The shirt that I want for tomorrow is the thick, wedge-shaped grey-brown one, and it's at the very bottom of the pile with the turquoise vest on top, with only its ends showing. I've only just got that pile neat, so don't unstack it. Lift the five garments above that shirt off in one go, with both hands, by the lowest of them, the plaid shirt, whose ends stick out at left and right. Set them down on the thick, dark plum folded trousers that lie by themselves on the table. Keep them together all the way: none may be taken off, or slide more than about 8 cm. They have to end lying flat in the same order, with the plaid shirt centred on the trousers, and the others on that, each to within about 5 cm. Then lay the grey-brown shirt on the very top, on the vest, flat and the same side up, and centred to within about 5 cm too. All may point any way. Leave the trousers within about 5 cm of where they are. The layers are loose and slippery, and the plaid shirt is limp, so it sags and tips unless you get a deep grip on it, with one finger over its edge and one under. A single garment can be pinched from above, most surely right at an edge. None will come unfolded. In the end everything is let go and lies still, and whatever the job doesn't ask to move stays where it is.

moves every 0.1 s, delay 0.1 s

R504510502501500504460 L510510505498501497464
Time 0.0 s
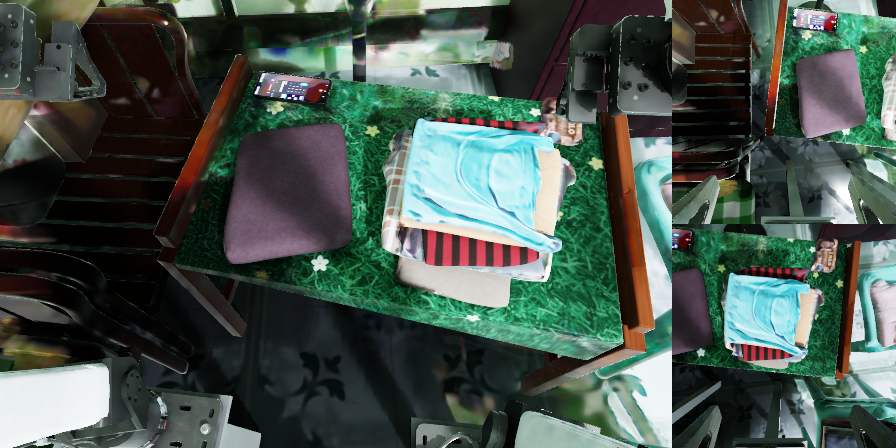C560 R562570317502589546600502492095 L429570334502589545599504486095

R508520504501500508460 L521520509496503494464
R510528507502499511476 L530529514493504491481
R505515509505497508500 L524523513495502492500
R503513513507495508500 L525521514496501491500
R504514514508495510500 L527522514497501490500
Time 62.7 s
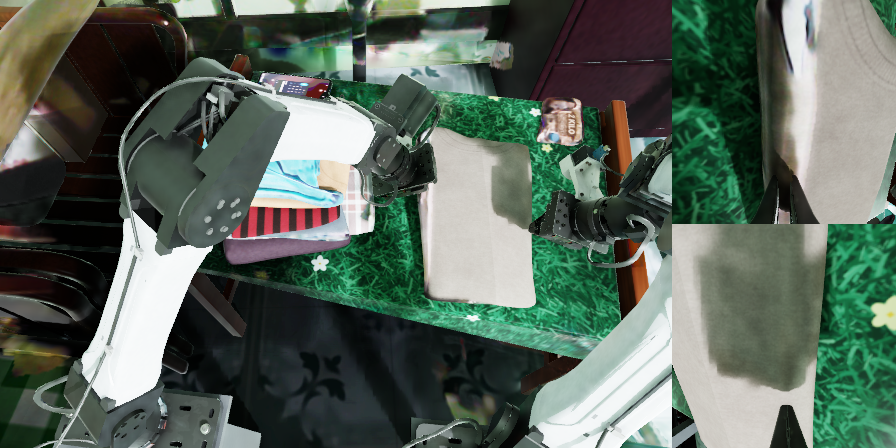C560 R575654333461584537588546489000 L532656357545588518589457488009

R500498500
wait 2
R510496499502500506540 L501499500502500499492
R520494498504500513540 L500498501502500498492
R518496498504500512540
R513503494502499517527 L499497500503500497492
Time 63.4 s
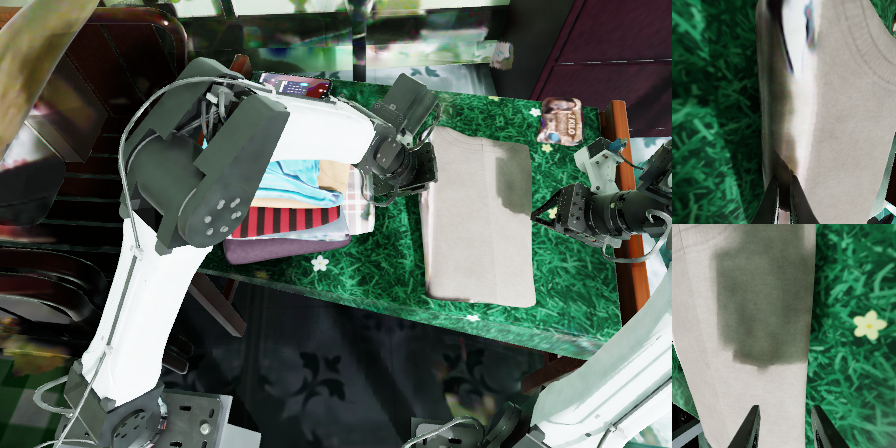C560 R581650335459581542586549489042 L533656357546587518589456488009

R502507490501497520519 L498497499503500497492
R499506493501497520506 L498496499503500498492
R499506494503498522500 L498491500504500496492
R497504494503498524500 L499487501505501495492
R493505496502498520500 L499486501504500495492
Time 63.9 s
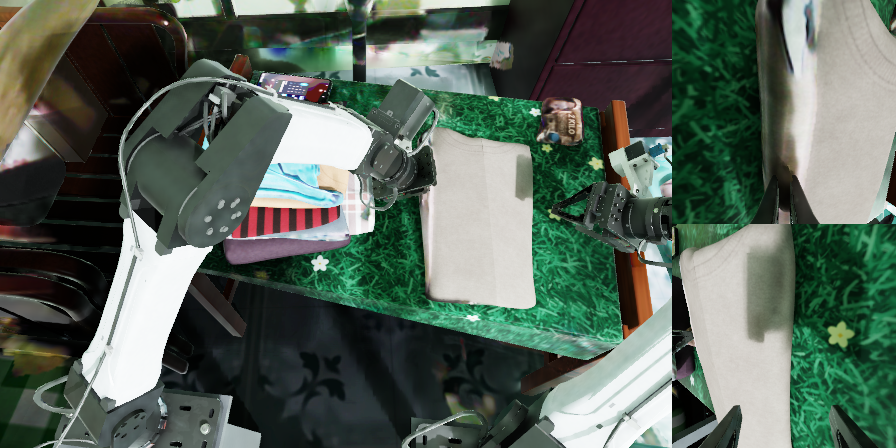C560 R588650336446570546576564491065 L533658357548586520588454487009

R491506496502498521500 L500480503505501494492
R490504496503499523500 L500476505506500493492
R492505498503499521500 L499476505507500493492
R493506496503500523500 L499475507507500493492
R492504496503500524500 L499474508508500493492
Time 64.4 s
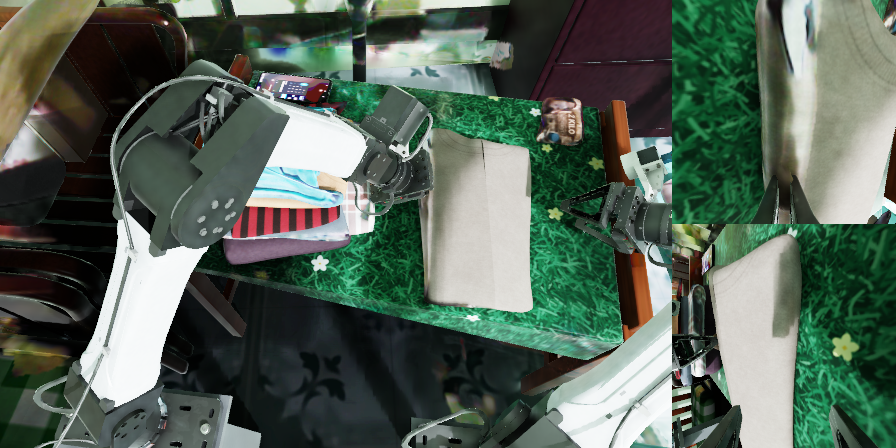C560 R590652337433556549562578496065 L533657356551584521586451485009

R492503498502500522500 L500475508507500493492
R490503495500500518500 L499477508507500494492
R488501492499500513500 L500479507506500495492
R489501493499500510500 L499481506505499496492
R491503493498501508500 L499481506505499497492
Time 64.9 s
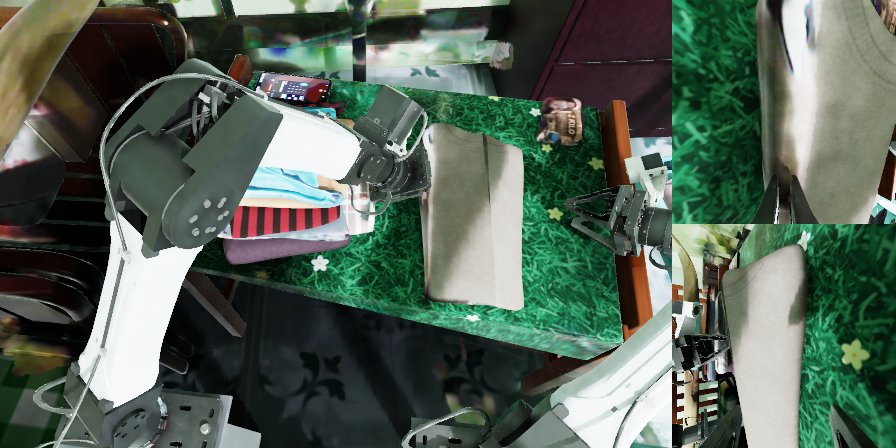C560 R590652338425543551550587500065 L533656357554581523584448483009

R492505494498501507500 L499481505505499497492
R494506494498501506500 L500483506504499497492
R495506495498500504500 L500488506503499498492
R496504496498500503500 L500495504
R497501498
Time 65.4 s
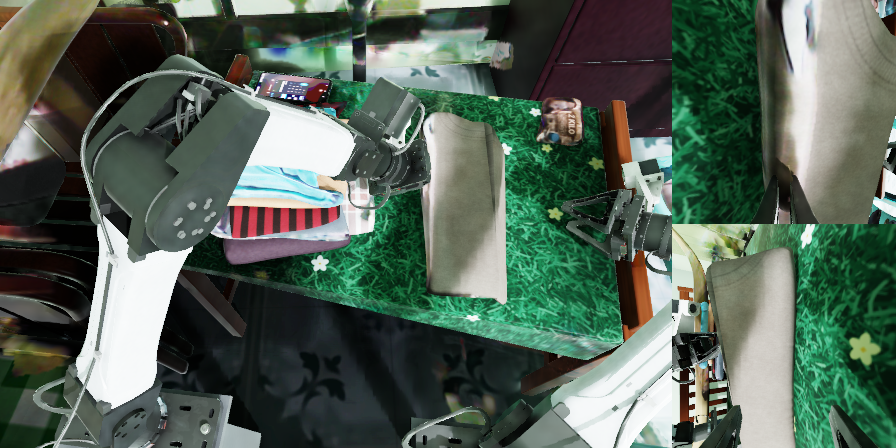C560 R589652337423539551545589499065 L533651358556578526583446482009

hold
hold
hold
hold
hold
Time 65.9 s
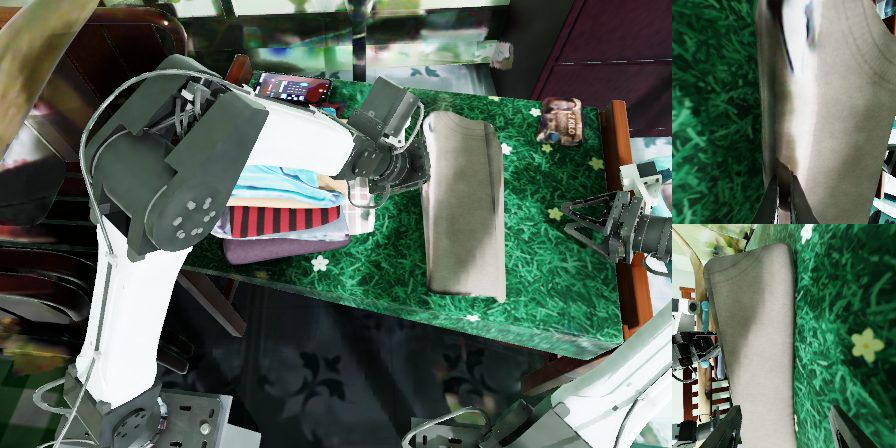C560 R588653336423539551544590498065 L532651358557578526582446482009

hold
hold
hold
hold
hold
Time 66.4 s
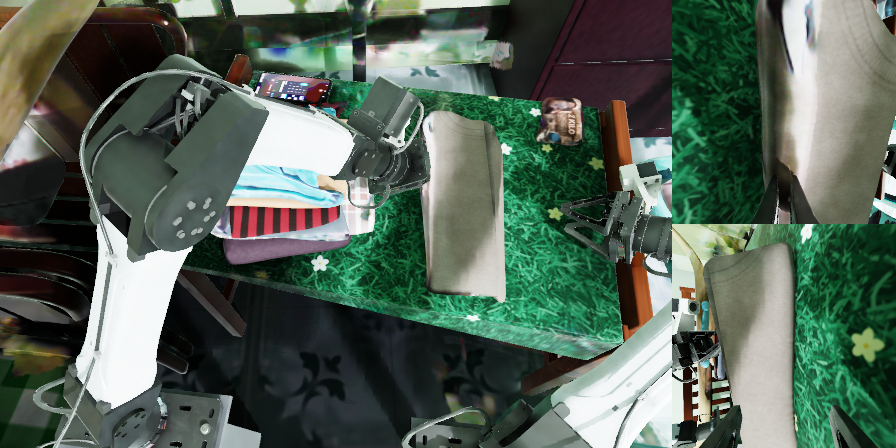C560 R588653336423538551544590498065 L532651358556578526583447482009

hold
R497498501499499491480 L493502501500500505492
R494497501497499483480 L486502503499500509492
R494493502497498475490 L484505502499500514492
R500488510498497468500 L483507502499501517492
R505490514499497466500 L490509502499501516492
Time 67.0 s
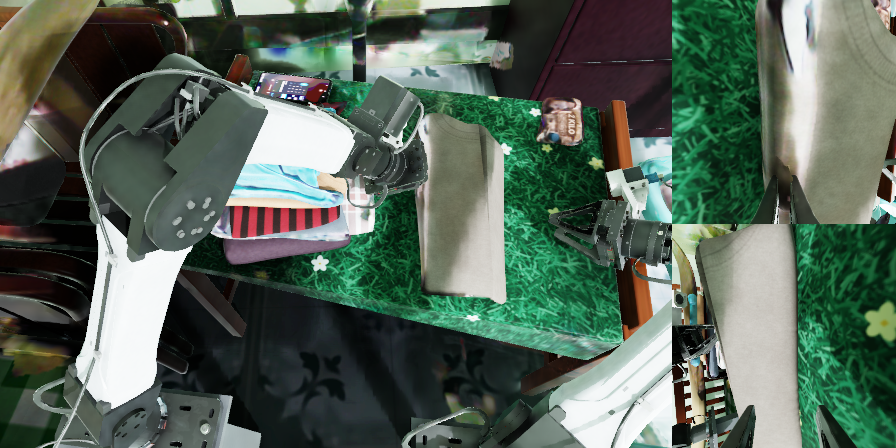C560 R583652334426548548551586494045 L530652358551582526586452483009

R506496512498498467500 L495515501498501515492
R507500509498500470500 L500520499497500511492
R509500508498500474500 L503528494496500508492
R512498509499501477500 L503532490495501507492
R515497510501501482500 L501530490495501506492
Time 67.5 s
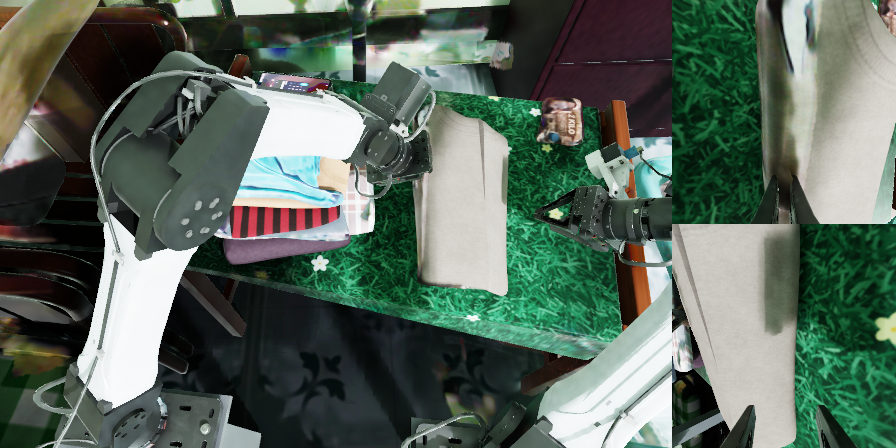C560 R579650335441570541575566494045 L530651361544585528590460482009

R513496509501501484500 L503526492495500505492
R511494508501501485500 L504525493495500505492
R508492508501500485500 L506526493495500504492
R507491509502500484500 L505527492495500504492
R508491509502500485500 L503527492495500505492
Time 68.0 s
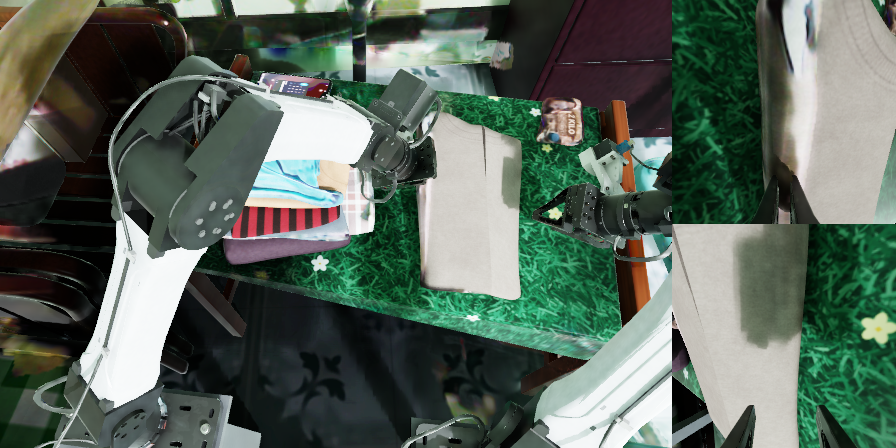C560 R579651335450577539582557493045 L532653361544586527590460482009

R510492509503501488500 L502524493496500504492
R512492509503501490500 L502521494496500504492
R512493509503501492500 L501519494496500504492
R511492508503501492500 L501518494496500504492
R510492509504501493500 L501518494496500504492
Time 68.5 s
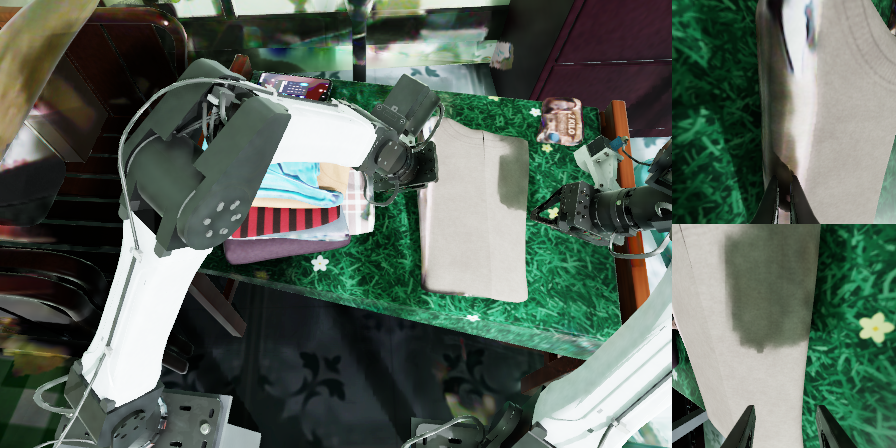C560 R579651335454581537585552493045 L532655360543586526590461482009

R508492508504501494500 L500518494496499504492
R505495506503500496500 L498517493496499504492
R502499502 L496513494497499503492
L497507496498500502492
L498502498
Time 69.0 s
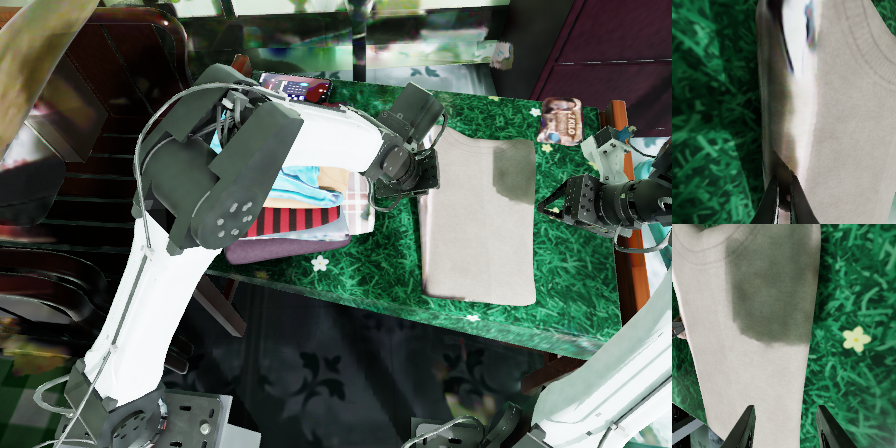C560 R582648337460582541588546494045 L533659359541588525591463483009

L499502498
L499502498
L499501498
hold
hold
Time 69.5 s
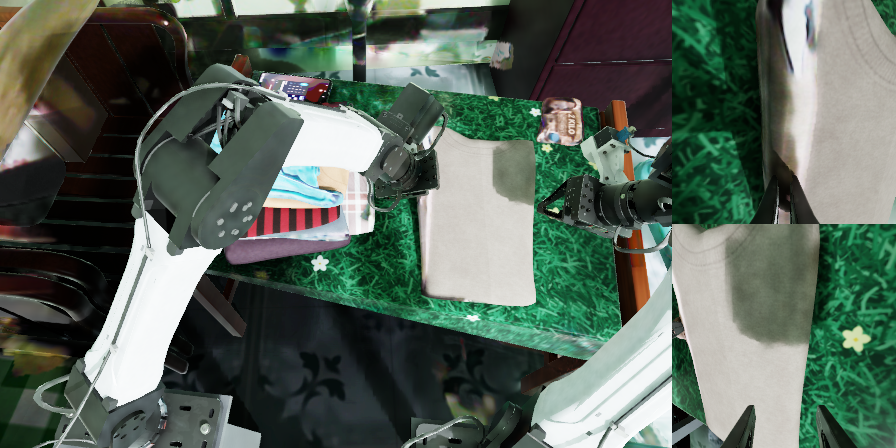C560 R582649337460582541588546494045 L533659359540588524591463484009

hold
R496510501
R494518501
R492524502
R493525503
R495524503
R496521502
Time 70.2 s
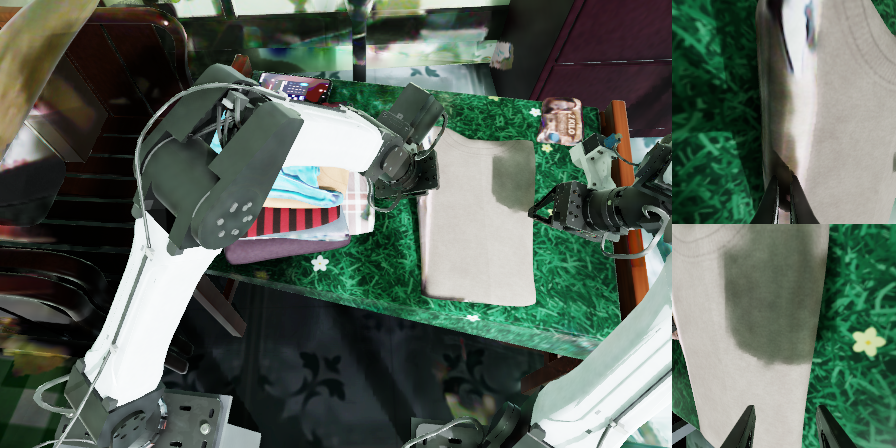C560 R579653337460582541589546495045 L533659359540588524591463484009

R497519502
R497516501
R497516501
R496516500
R495517500
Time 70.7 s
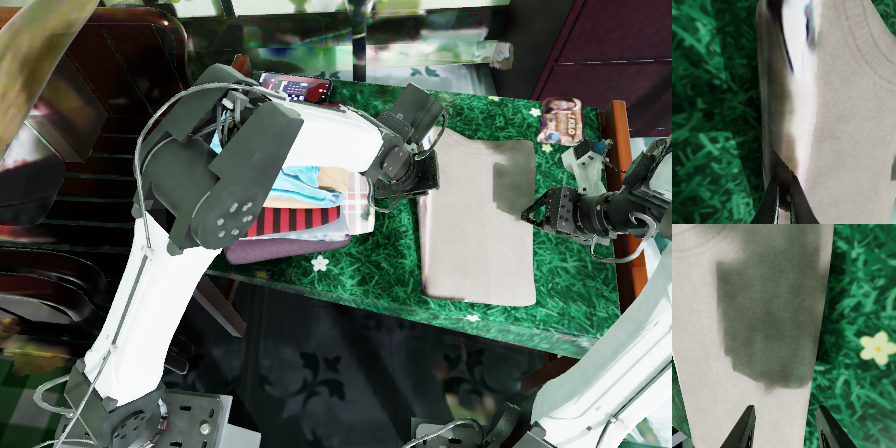C560 R578656338460582542589546495045 L533659359540588524591463484009

R495516498498501501500
R497514498
R498511499
R500510499
R499510498
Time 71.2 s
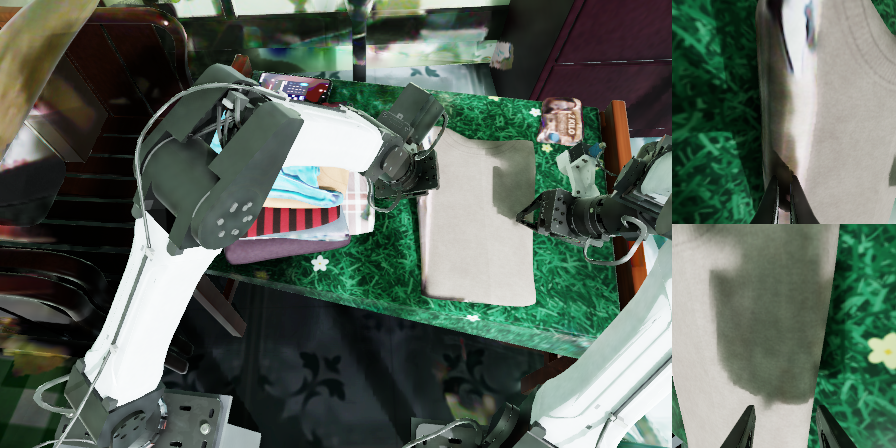C560 R577658338460582542589546495045 L533659359540588524591463484009

R499510498
R499509498
R499505499
hold
hold
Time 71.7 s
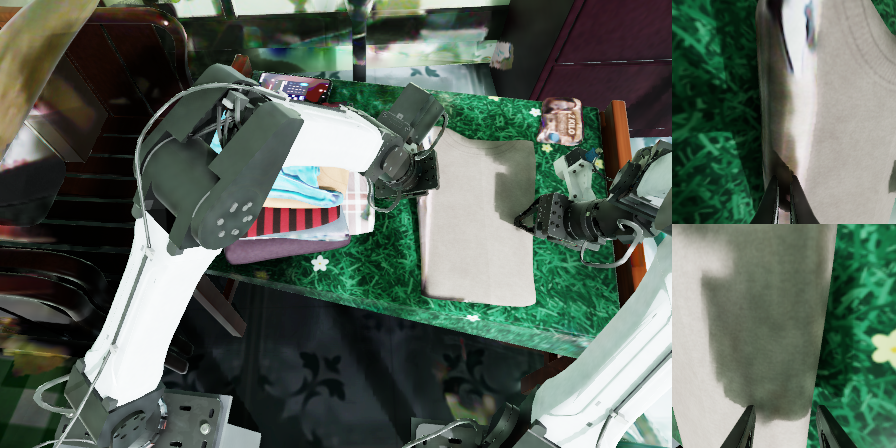C560 R576661338460582541588546494045 L533659359540588524591463483009

hold
hold
R501500500500500500463
R501499500500500500463
R500500500500500500479
R495503498499498499491 L501502499
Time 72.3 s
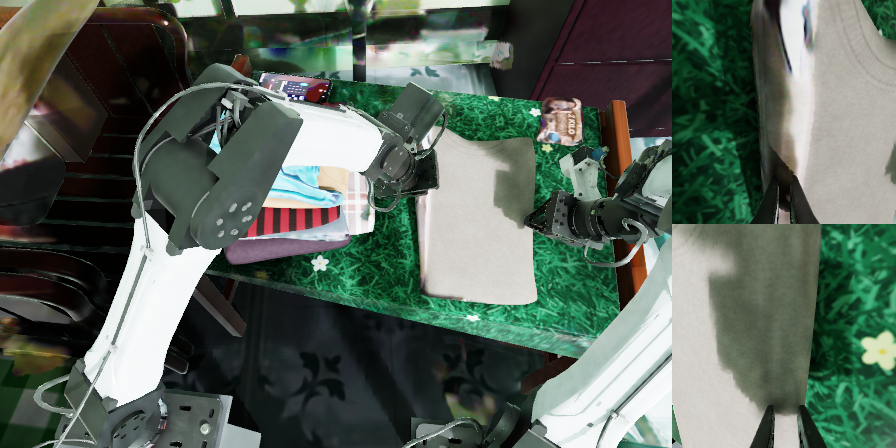C560 R578660338460581542588547492017 L532659359539588525592464483009

R494503498499498500494 L501502499
R494502498499498500495 L501502498
R494502498499498500495 L501502498
R494502498499498500495 L501501499
R494502498499498501504 L501502499
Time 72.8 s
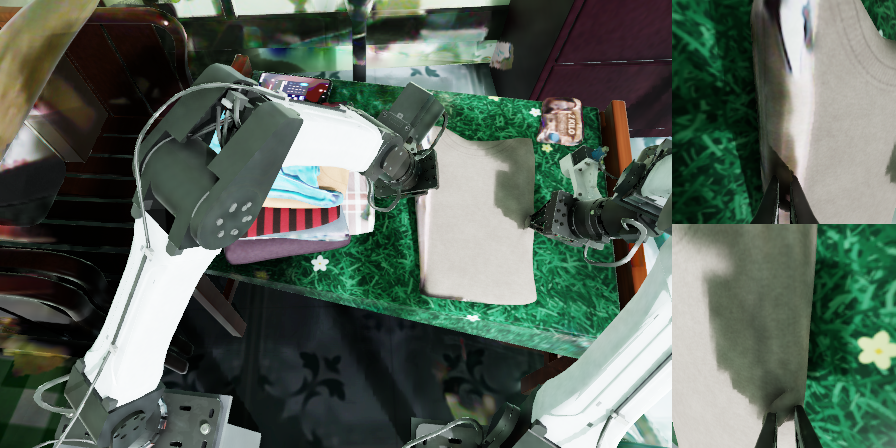C560 R578660338461582542588546492014 L532659359539588525592464483009

R494501498 L501501499
R494501498
R494501498
R494501498
R494501498
R494501498
R494501498
R494501498
R494501498
R494501498
R494501498
R494501498
R494501498499498501490
R494501498
R494501498
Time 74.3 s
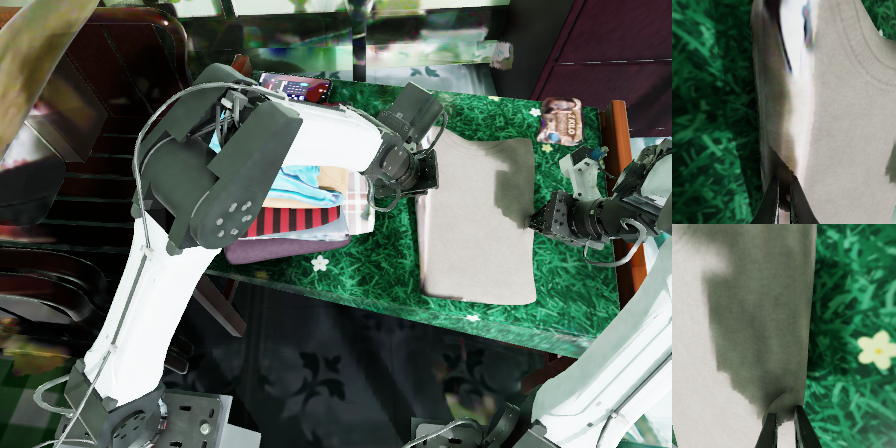C560 R578660338461582542588546491014 L532659359540588525592464484009

R494501498
R494501498
R494501498
R494501498
R494501498
R494501498
R494501498
R494501498
R494501498
R494501498
R495497498 L500497499
R496494498 L500494499
R497490498 L500490499
R498486498 L500487499
R499483498 L500484499
R500479499 L501481500
R501476500 L501478500
R502473502503498500490 L501475502
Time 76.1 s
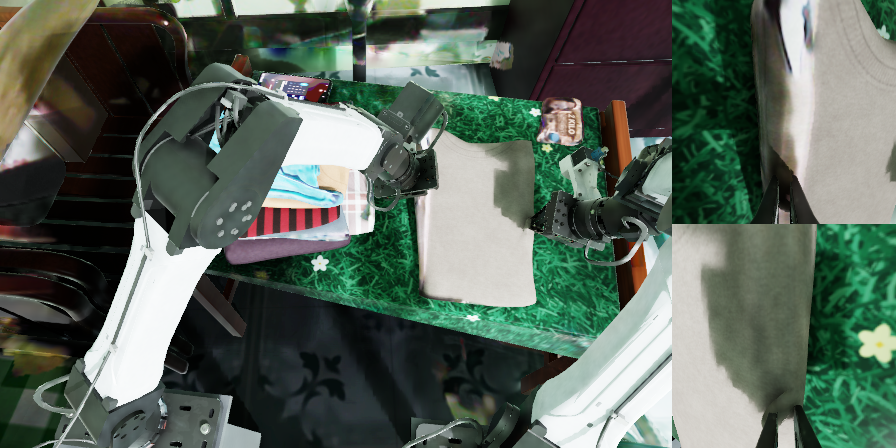C560 R578660337461583539588546490013 L532659358539589523592464484009

R503474504504498500490 L501475503
R503476505505498500490 L502475504
R503478506505498500490 L501475504503499499492
R503479506505498500490 L502475505503499499492
R503479507506498500490 L502475505503499498492
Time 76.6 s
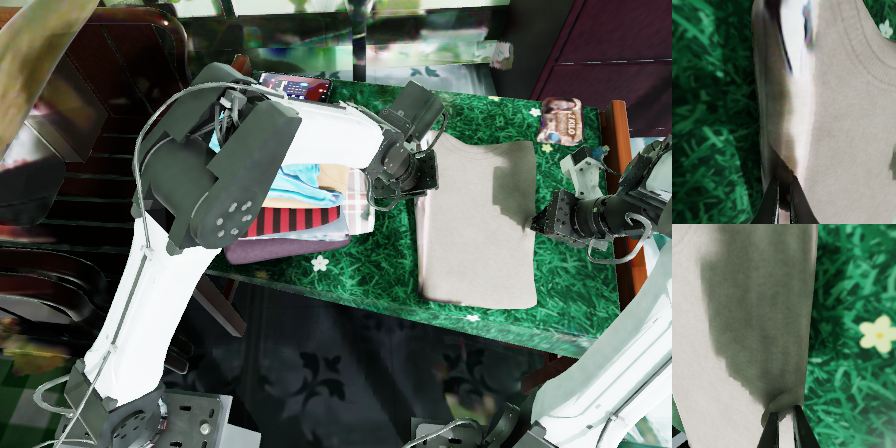C560 R578658336461584537588546489012 L532659358538590521592464484009

R503479507506498500490 L502475505504499498492
R503481507506498500490 L502476505504499498492
R504485508506499500490 L503479507505500498492
R503490507505500501490 L503484507505500498492
R502496506503501501490 L503490506504500499492
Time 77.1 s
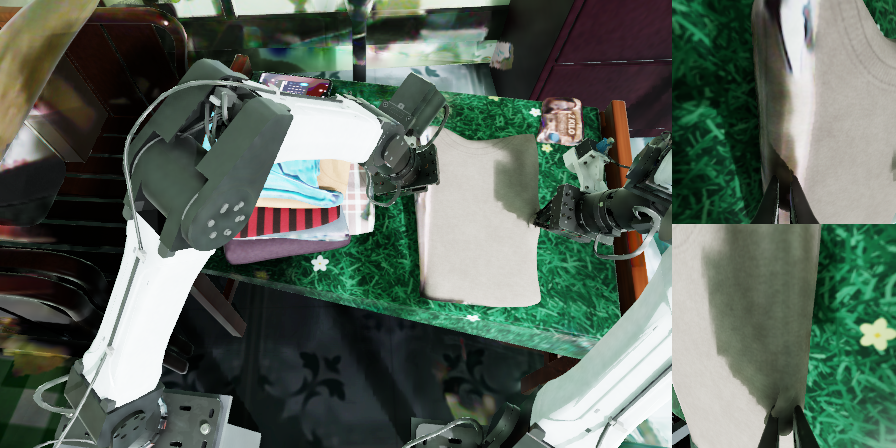C560 R578654336460583538589546492011 L532655358539590522592464485009

R502499504 L502494505503500499492
R501501503 L502496504
R501501503 L502497503
R502501502 L502497503
R501501502 L502498503
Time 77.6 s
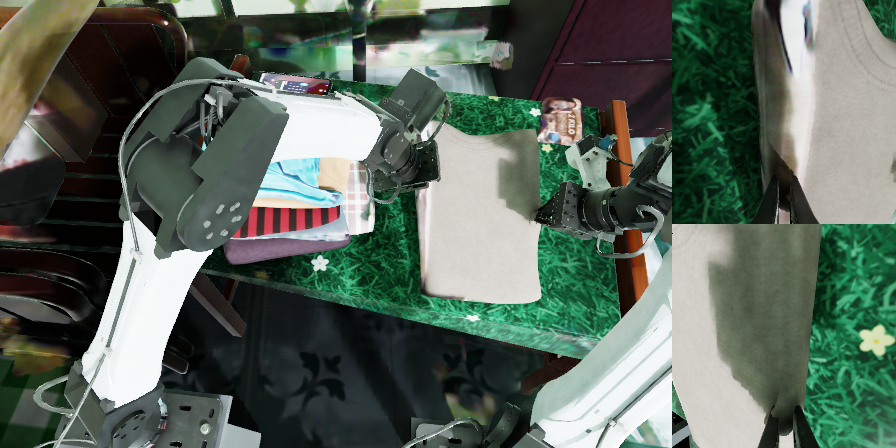C560 R578653337459582540588547494011 L532654358539589523592464485009

R501502501 L502498502
R501502500 L502499501
R501502500
R501502500
R500502499
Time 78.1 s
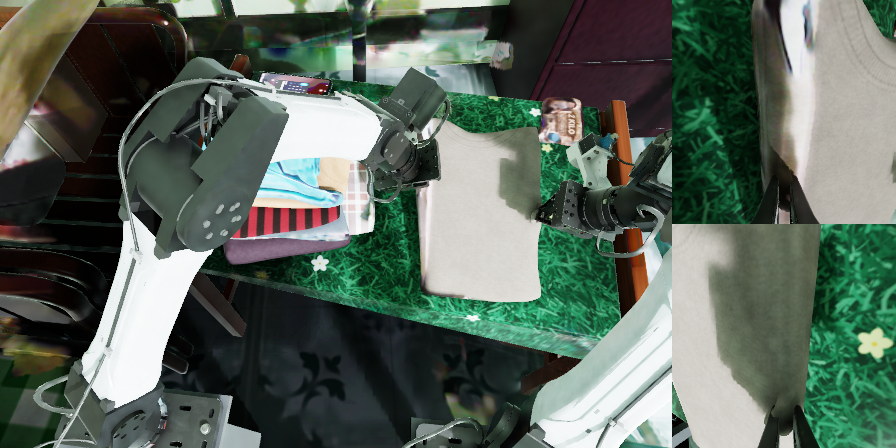C560 R578653338460582541588547494011 L532653359539589524592464484009

R500502499
R500502499
R500502499
R500502499
R500502499
R499487500 L499485500
R498473500498500501490 L498470500498500500492
R496459500 L497457501
R496448501498500500490 L496447502497500500492
R494445500 L494445501497500501492
R491448498496499501490 L492449499495500501492
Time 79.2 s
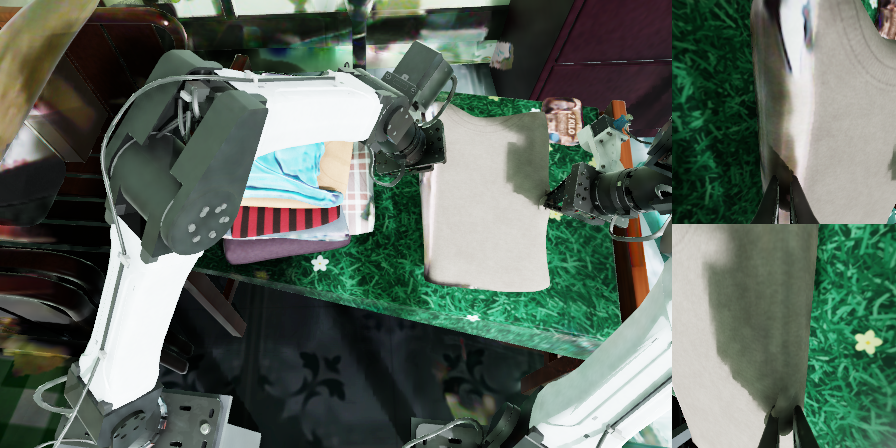C560 R579642339460582541588547493011 L533642360539588525592464484009

R489452495494499502490 L489454496493500502492
R488454493493499502490 L488456494493500503492
R489469491494500502490 L490471493493500502492
R490482490495500501490 L491485491493501501492
R491494490495500501490 L492497491494501501492
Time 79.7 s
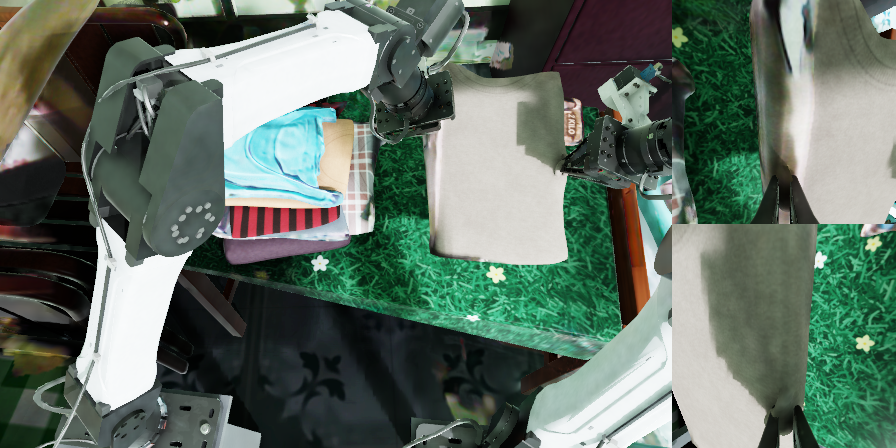C560 R578625341459582540588548493011 L532624362538589525592465484009

R493498492495500501490 L494502493494500501492
R494498494497499500490 L495501495495500500492
R495497496 L495500496496500500492
R496497497 L497500498497500499492
R498496498 L498499499
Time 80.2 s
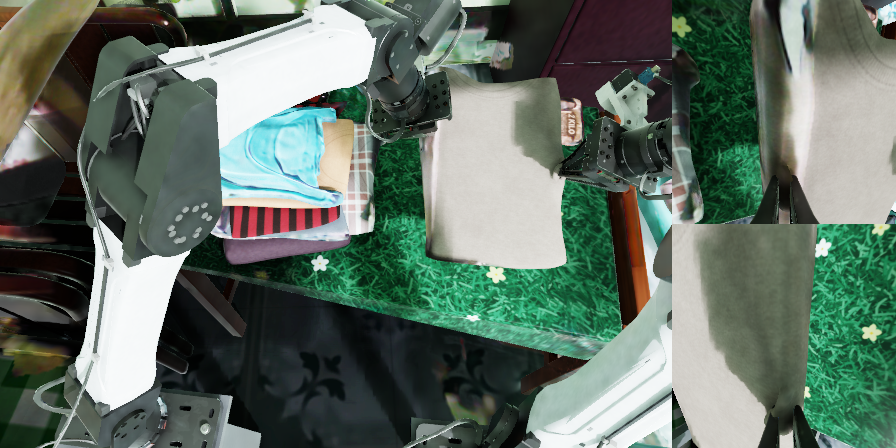C560 R577625339457583537587549490011 L530624360537590521593465485009

R499496499
R500497500
R500497500
hold
hold
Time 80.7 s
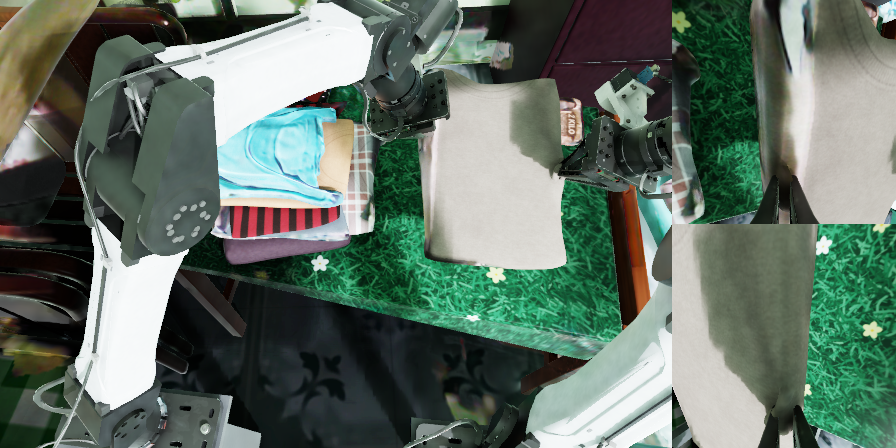C560 R576624339458583536587548490011 L530624360538590520592464486009

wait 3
R489490502 L490490502
R479479504 L480480503
R467472505 L467473505
R460471505 L461471505
R457483503497501502490 L457482503500501501492
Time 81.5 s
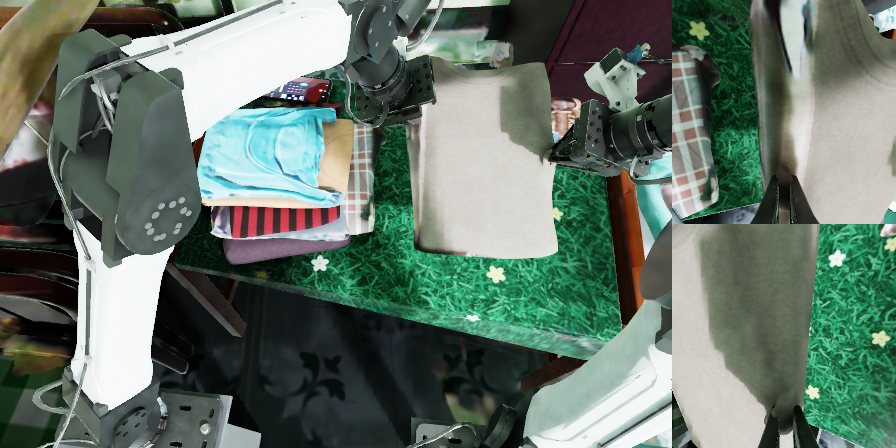C560 R570617342459583539589546495011 L523617362538590521592464488009

R456496501495502502490 L457495502
R464506499494502503490 L466505500
R465510499494503503490 L466509501499502501492
R464511500494502502490 L465508503
R467509502496502502490 L468507504
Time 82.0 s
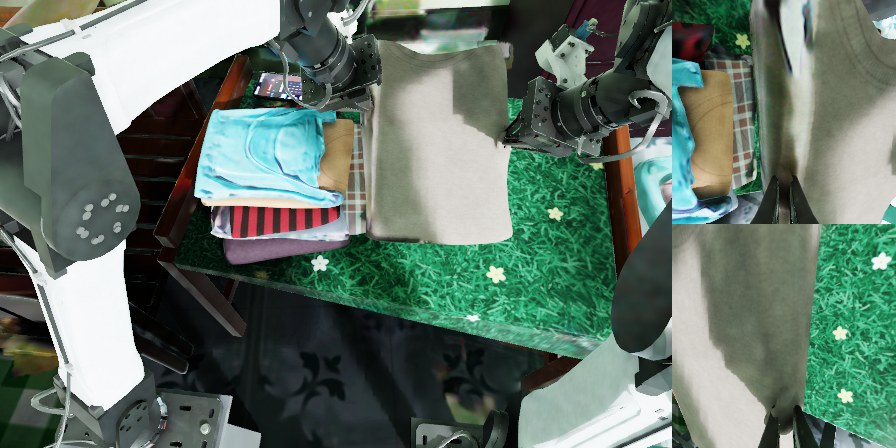C560 R554612344458583536588546496011 L506612363537591520593464491009

R465507505498502501490 L466504506502502500492
R464507505498502501490 L465504506502502500492
R468508504498502501490 L469505505
R466508506498502501490 L467505506502501500492
R464509505497502501490 L465505506
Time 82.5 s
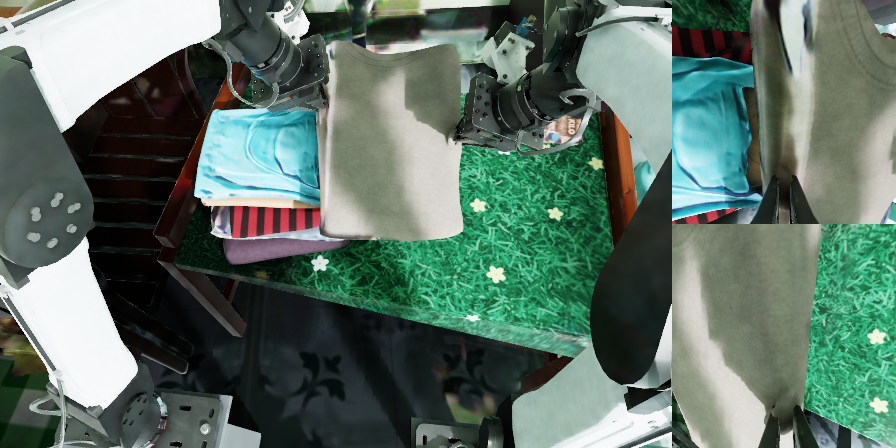C560 R538612347457583535589546498011 L491612364536591521593464493009

R467509504497502501490 L468506505
R465508506498502501490 L466505506501501499492
R464509506497502501490 L464506506
R467510506497502501490 L467507504
R464510507497502501490 L465506504500500500492
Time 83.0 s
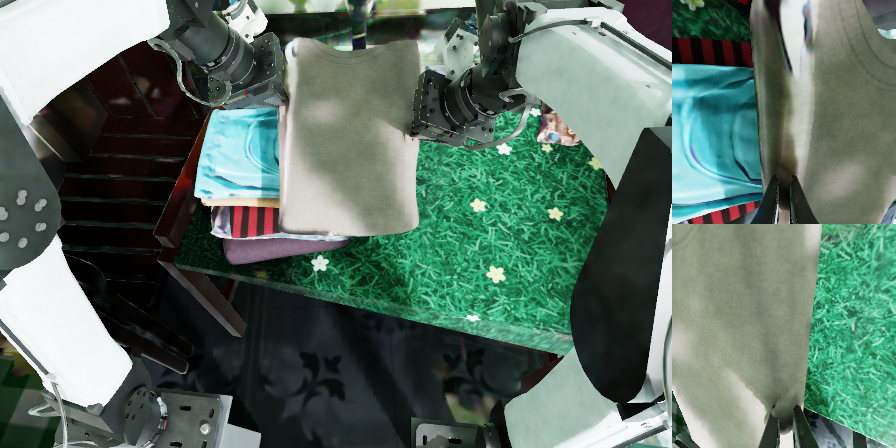C560 R524611349457583535589546500011 L476612366537590522593464493009

R463511509497502501490 L462506506
R466512510496502501490 L465507505
R463513511496501502490 L463508505500499500492
R461513511496501501490 L461509505
R466513509497501501490 L465508504
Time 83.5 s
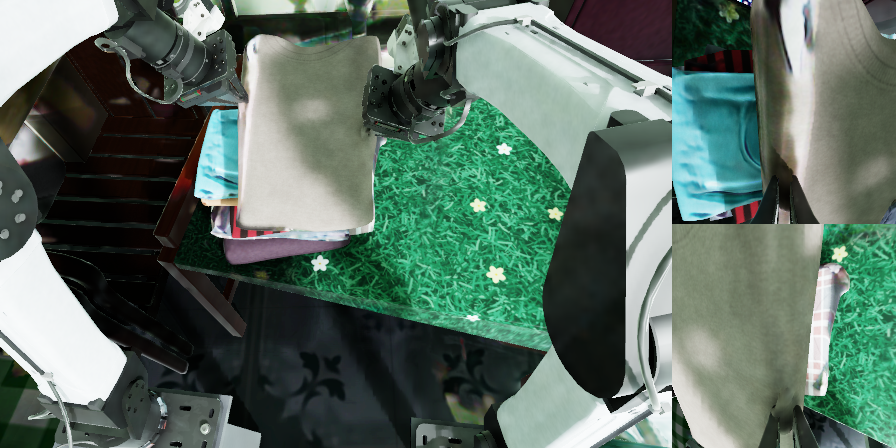C560 R509611351457583534589546501011 L461611368537590524593464493009

R468519509497501501490 L468514503498499500492
R473524508497501501490 L472519503
R480526508496502500490 L478521503
R488530506496502500490 L486527502
R496533505496503499490 L494531501497500499492
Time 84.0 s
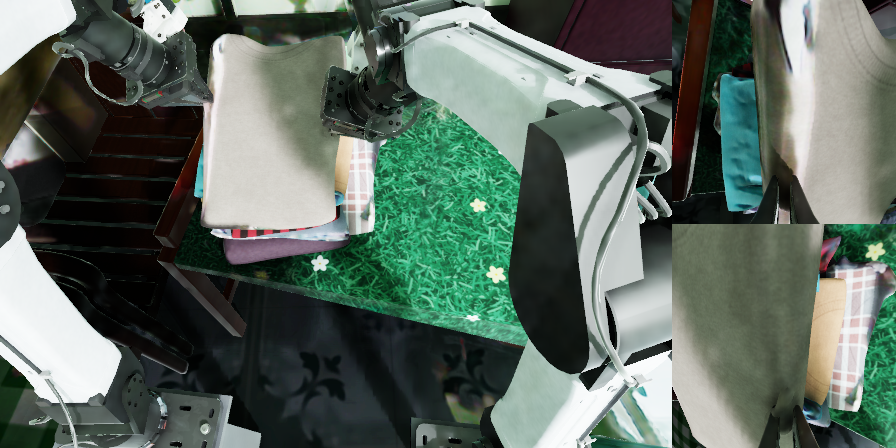C560 R497612353454582534588547504010 L449612369535590526594465495009

R500534505497503499490 L498532502497500498492
R500531505497503499490 L498529501497500498492
R500530505498503499490 L498527501497500499492
R501529505498502499490 L498527501496499499492
R502531504498502498490 L498528500496499499492
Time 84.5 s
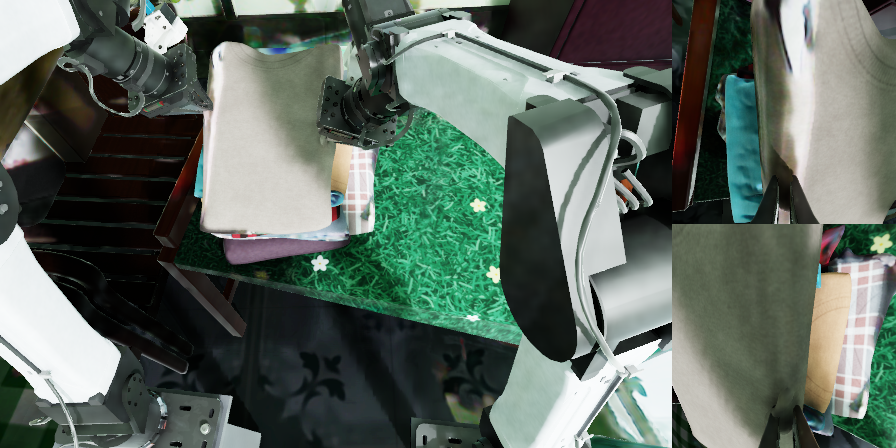C560 R496617353454583533588548503010 L448616369535590527593465493009

R502531504497502498490 L498529500495499498492
R502532503497502498490 L498530499495499498492
R502531503497502498490 L498529499495499498492
R502529502497502498490 L499527498494499498492
R503526502497502498490 L499525498494499499492
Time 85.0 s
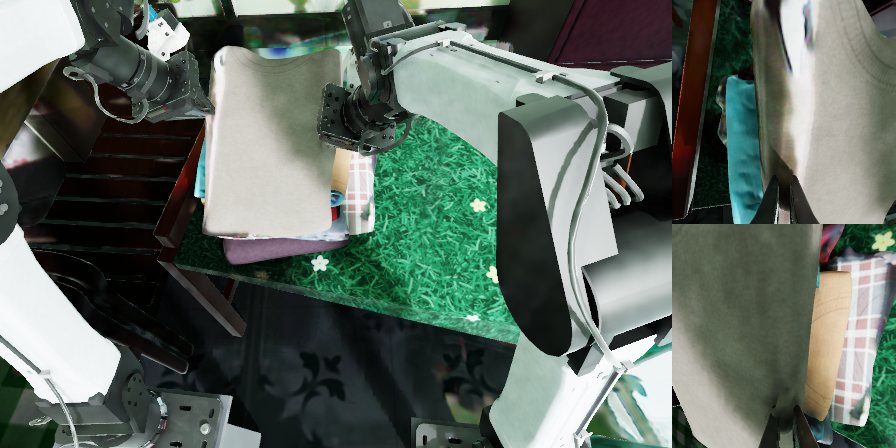C560 R496620354454582533588548503010 L448619370535589528593465493009

R503524502497502498490 L499523498494499499492
R503524502497502498490 L499523498494499498492
R503524502497502498490 L499523498494499498492
R503524502497502498490 L499523498494499499492
R503521501497502498490 L499520497494499499492
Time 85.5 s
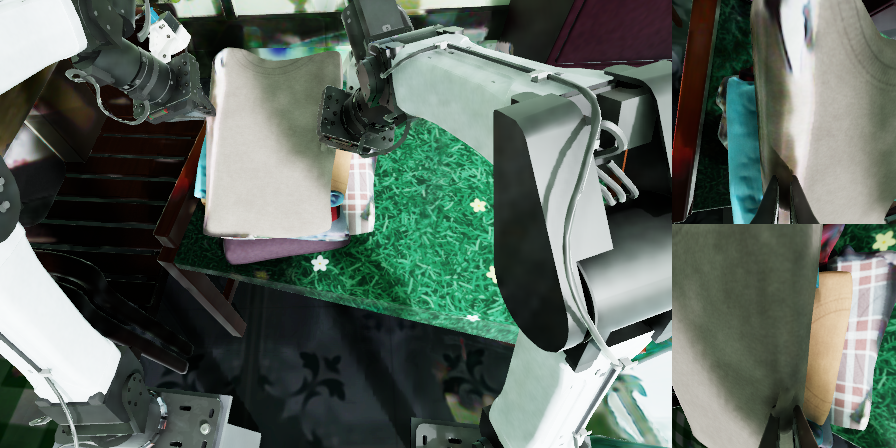C560 R496622354454583533588548503010 L448621370535589527593465493009

R503513500498502499490 L500512496496499499492
R503507501 L500504497
R503506501 L500503497
R503505501 L500502497
R503504501 L500501497
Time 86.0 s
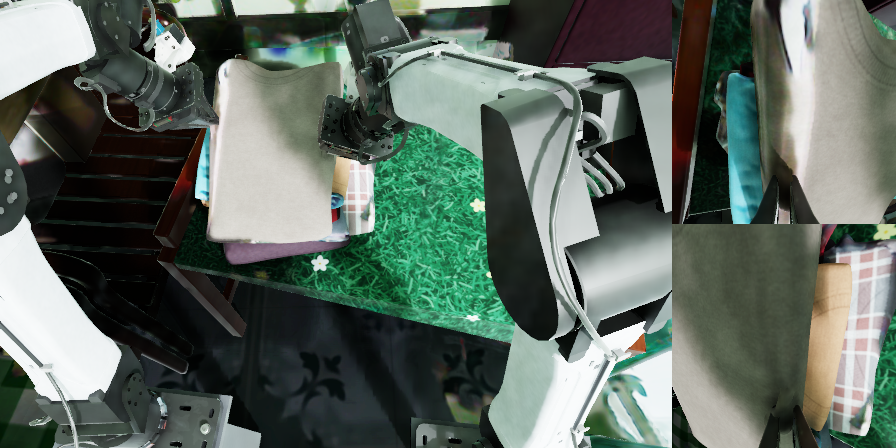C560 R496625354455583532588547502010 L448624370536590525593464494009

R503504501 L500501497
R503504501 L500501497
R503503501 L500501497
R503503501 L500501497
R503503501 L500501497
R503503501 L500501498
R503503501 L500501498
R503503501 L500501498
R503503501 L500501498
R503503501 L500501498
R502503501 L500501498
R503502501 L500501498
R503502501
R505496500499501499522 L498494498499500500522
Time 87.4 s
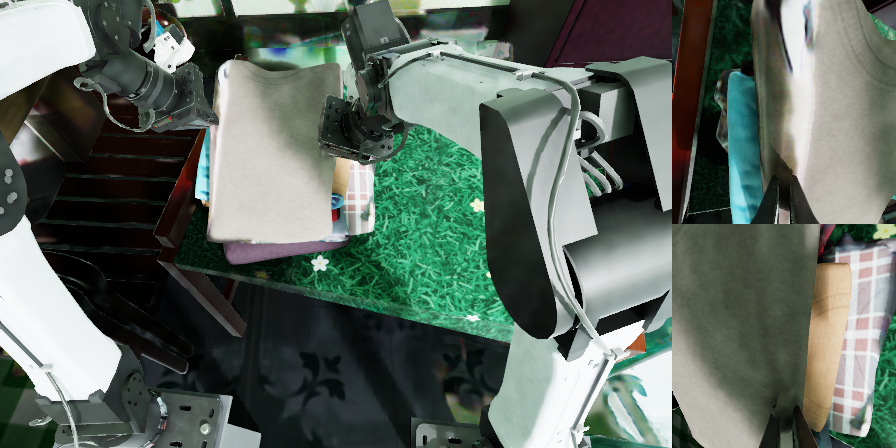C560 R496625354455583532588547501010 L447624370536590525593464495009

R507489500500501499522 L495487499500500500522
R519472492500501499517 L483470493500501500517
R530454485 L467454493504501503500
R539437478 L456441488505501504500
R545423476503500501500 L451435482506502505500
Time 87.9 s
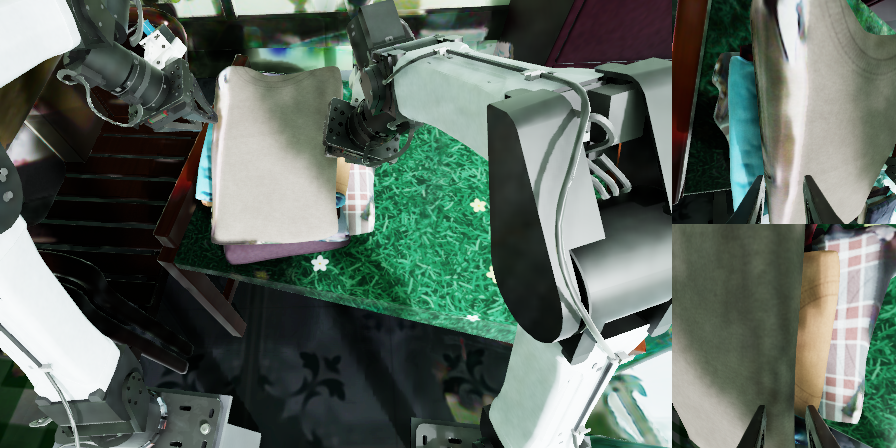C560 R500624351457585529589546498030 L445619366540589519591459500030

R531436482504498501500 L465451485506504506500
R516456487503497501500 L479471489505505506500
R505477488501496501500 L489489493503505506500
R502484490500497501500 L492494498504505506500
R501482493502497502500 L491494502505504507500
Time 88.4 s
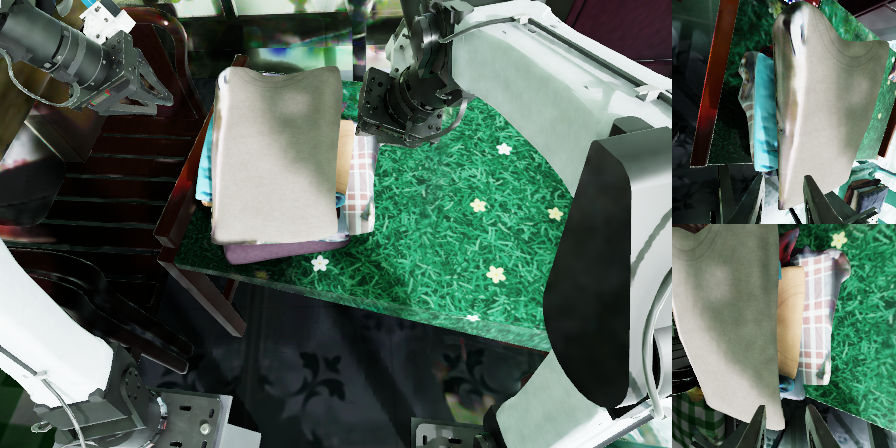C560 R510610348458585531589545497030 L436606362541589521591458501030

R501482495503498502500 L490494504506504507500
R501481497504498502500 L491494504505503507500
R500482500504499501500 L492494504505501506500
R500487501503500501500 L494494504504500504500
R501494502 L495495503503500503500
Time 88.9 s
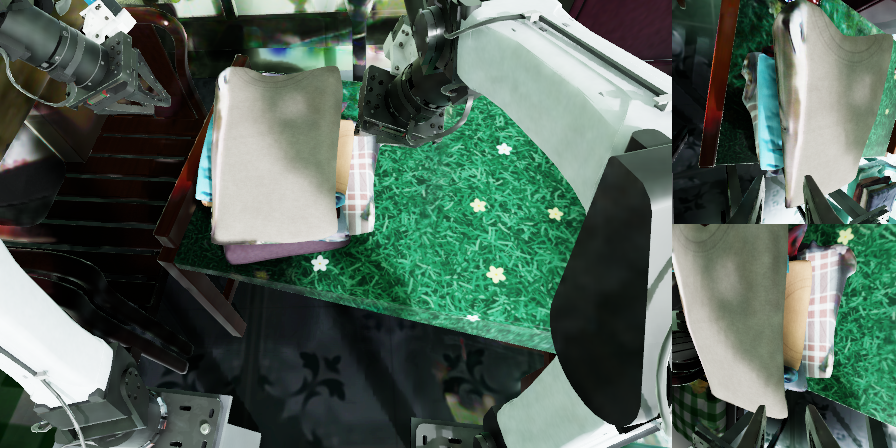C560 R509606346456584531588547500030 L435606361539590521592461496030

L497497504
R501502500 L498499503
R501502501 L500501502
R501502501 L500502501
R501502501 L500502501
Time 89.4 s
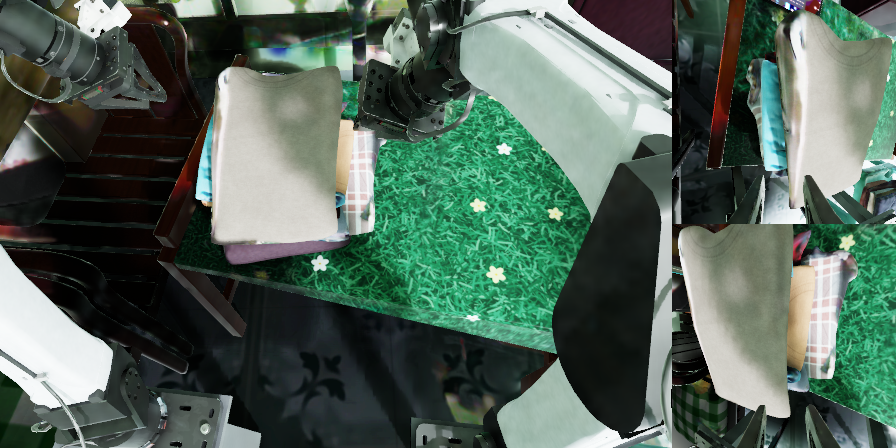C560 R509605346455584532588547501030 L434604362537590524593464494030

R501502501
R501502500 L501502500
R500502500
R500502500
R500502500
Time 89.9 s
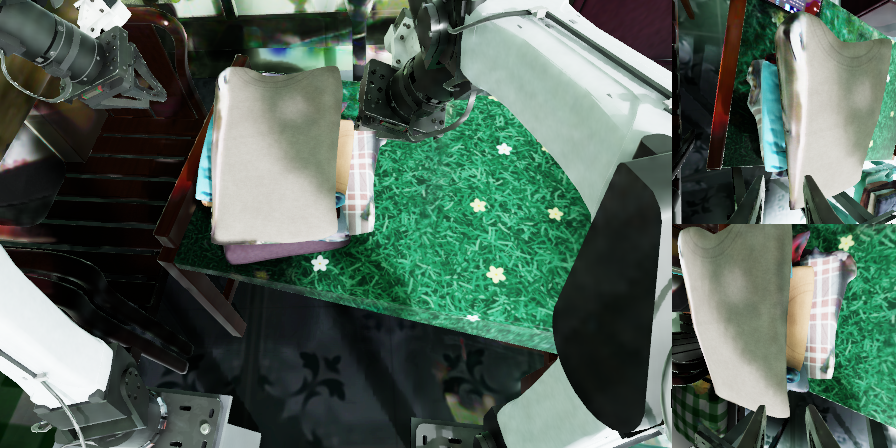C560 R509605346455584532588547501030 L434604362537590524593464494030

hold
hold
R500502500
hold
R500502500
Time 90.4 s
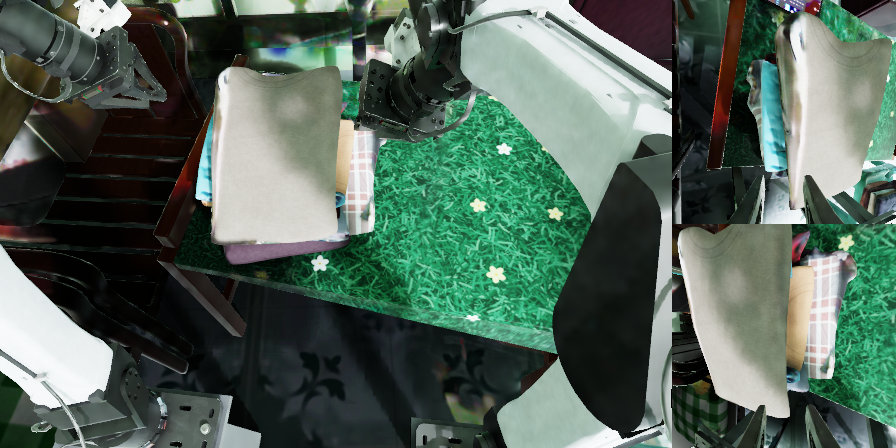C560 R509605346455584532588547501030 L434604362537590524593464494030

hold
hold
hold
hold
hold
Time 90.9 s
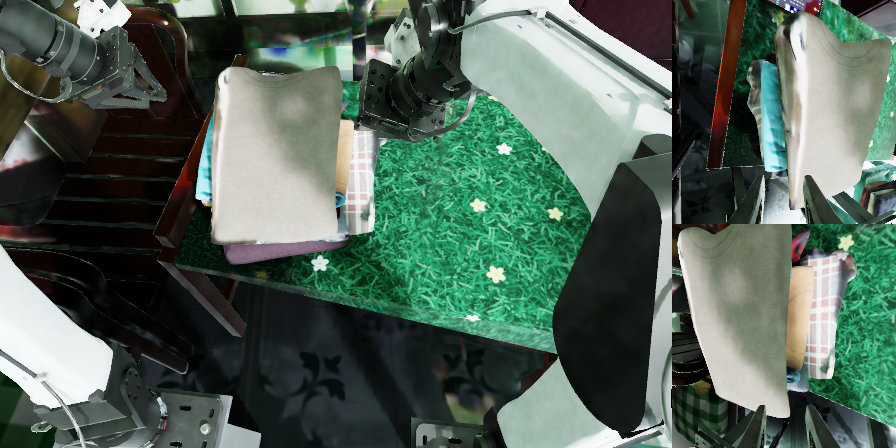C560 R509605346455584532588547501030 L434604362537590524593464494030

done
